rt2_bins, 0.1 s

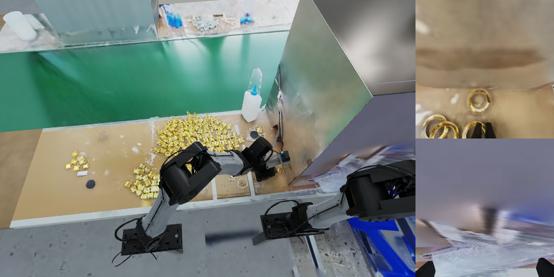R 105 -531 224, 84 -2 -55, 0 -100 3, 95. L 203 -233 18, -2 -73 -68, -100 0 3, 6. Camera -93 47 840, 50 -3 -87, -10 -100 -2

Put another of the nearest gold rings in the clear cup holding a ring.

0 128 128 128 128 128 128 0 120 146 133 129 129 127 249
